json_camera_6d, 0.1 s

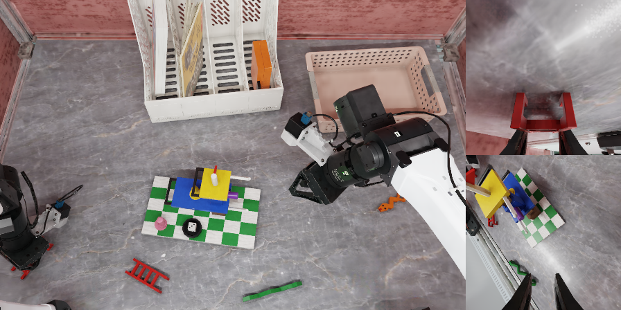R 122 56 712, -53 32 78, 65 -43 62, 25. L -431 220 818, -19 65 74, 82 52 -25, 33. Camera 847, -1 -42 -91
{"right": {"position": [0.122, 0.056, 0.712], "rotation": [-0.541, -0.841, -0.023, 0.650, -0.434, 0.624], "gripper": 0.025}, "left": {"position": [-0.431, 0.220, 0.818], "rotation": [0.546, -0.557, 0.626, 0.817, 0.520, -0.249], "gripper": 0.033}}

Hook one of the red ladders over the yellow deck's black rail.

{"right": {"position": [0.121, 0.055, 0.711], "rotation": [-0.531, -0.847, -0.018, 0.654, -0.423, 0.628], "gripper": 0.025}, "left": {"position": [-0.431, 0.218, 0.815], "rotation": [0.548, -0.557, 0.624, 0.816, 0.522, -0.250], "gripper": 0.000}}
